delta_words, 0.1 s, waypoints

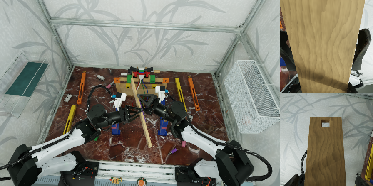R 0 654 420, -88 -15 45, -6 98 21, 75. L 1 667 357, 97 -1 26, 5 -97 -22, 55. Camera 967, 0 82 57, 100 0 0

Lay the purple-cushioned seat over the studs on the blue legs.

R left 9 up 3 away 10 tipaway 1 cw 2 close 1 L down 1 tipaway 0 close 41
